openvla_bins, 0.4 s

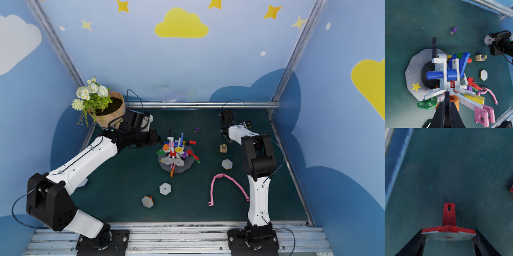R 233 24 1058, 34 5 94, 36 92 -17, 54. L -155 50 830, 47 9 88, 87 -21 -45, 7. Camera 889, 0 -63 -77

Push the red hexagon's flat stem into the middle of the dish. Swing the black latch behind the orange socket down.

128 128 126 127 129 127 34 128 128 128 128 128 128 0
